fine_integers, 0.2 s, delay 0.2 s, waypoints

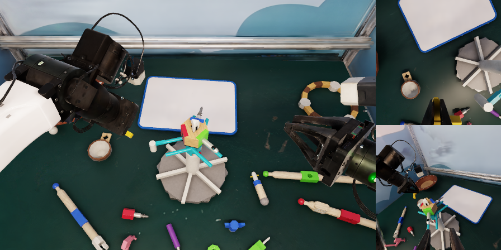R 242 -171 333, 70 67 -24, 62 -74 -25, 22. L 349 141 199, 38 -18 -91, -48 -88 -2, 10. Camera 4 10 703, 54 -1 -84, -1 -100 1
24168,-17128,33283,-20178,-5147,-14253,2183,34922,14147,19868,28917,-7534,6430,964

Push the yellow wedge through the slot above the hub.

24313,-17105,34487,-20036,-5099,-14789,2300,35880,9139,26868,26682,-3135,10012,0
